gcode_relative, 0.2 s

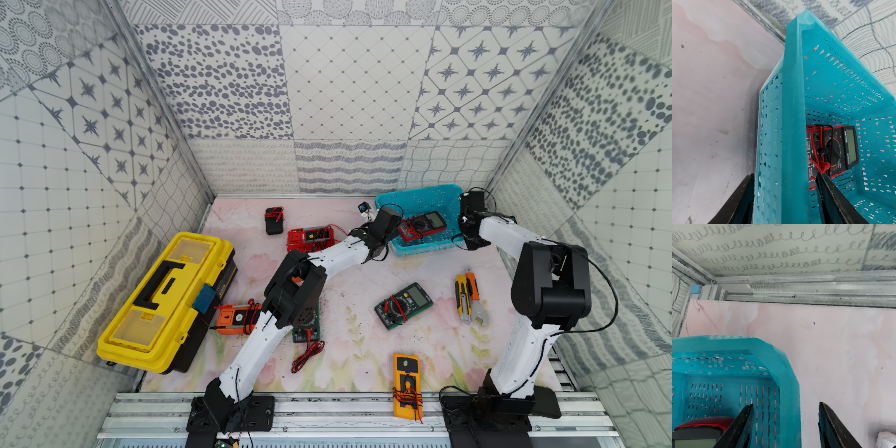R 480 -420 91, 38 -53 -76, -92 -19 -33, 47. L 517 -121 90, 74 -35 -57, 16 -74 65, 46. Camera -44 60 802, 63 -1 -78, 0 -100 1

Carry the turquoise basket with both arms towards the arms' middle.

T1 G91 G1 X-0.1 Y0.0 Z0.7 A0.1 B0.2 C-0.4 S2.1
T2 G91 G1 X0.4 Y-0.1 Z1.5 A-0.6 B-0.6 C0.0 S1.6
